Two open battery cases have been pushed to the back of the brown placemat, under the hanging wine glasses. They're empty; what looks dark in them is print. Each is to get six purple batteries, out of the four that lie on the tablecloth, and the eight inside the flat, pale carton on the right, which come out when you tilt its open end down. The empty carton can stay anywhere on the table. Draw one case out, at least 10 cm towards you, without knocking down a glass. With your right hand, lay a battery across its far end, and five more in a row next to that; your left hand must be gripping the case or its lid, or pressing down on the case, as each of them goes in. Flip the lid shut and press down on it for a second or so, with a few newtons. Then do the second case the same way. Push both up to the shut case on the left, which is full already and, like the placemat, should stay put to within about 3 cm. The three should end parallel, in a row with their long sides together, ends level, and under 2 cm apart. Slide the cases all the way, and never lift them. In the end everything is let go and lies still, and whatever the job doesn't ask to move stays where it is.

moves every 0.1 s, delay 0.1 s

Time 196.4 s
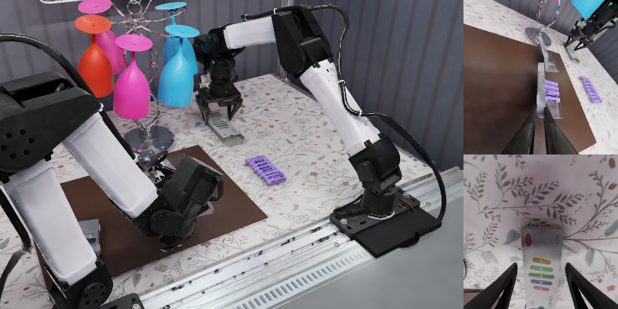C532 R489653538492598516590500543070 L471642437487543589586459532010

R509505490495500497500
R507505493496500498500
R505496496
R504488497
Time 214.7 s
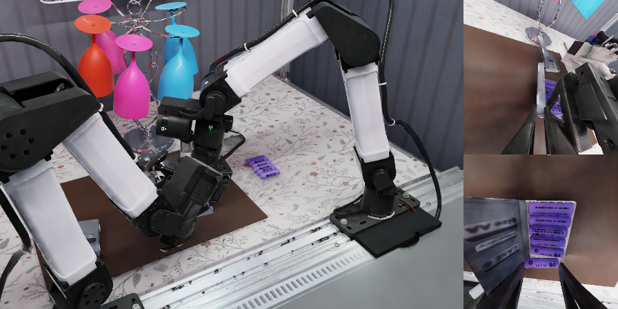C532 R480649440483598498592517536050 L471642437487544589586460532010

R506505506
R506505505
R506505504500500499514
R506505504500500499510
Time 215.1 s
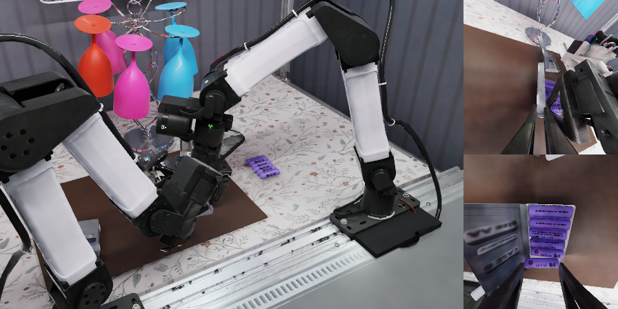C532 R480649441482598498592517536055 L471642437487543589586460532010

R506505504500500499505
R502501501
hold
hold
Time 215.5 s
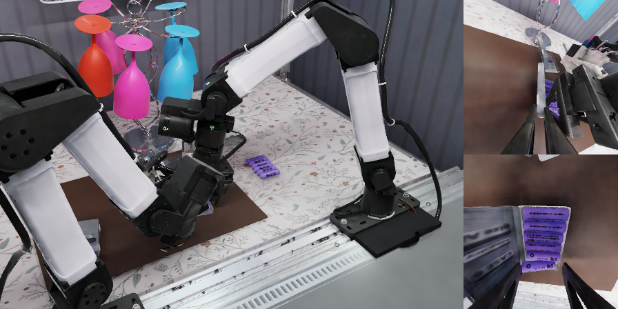C532 R481651442483599498592516536060 L471642437487543589585459532010

hold
R504498500
R506496501
R509492501
